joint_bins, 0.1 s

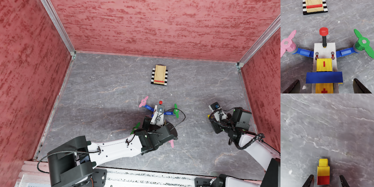R joints -11 84 31 -2 -14 -40, 328 -328 33, 60 12 -79, 47 -85 23, 34. L joints -63 98 58 -12 -37 -39, 273 -17 103, 76 -16 -63, -21 -98 0, 74. Camera 25 54 827, 47 3 -88, 8 -100 1

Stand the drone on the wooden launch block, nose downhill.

128 129 128 128 128 127 93 128 128 128 128 128 128 197
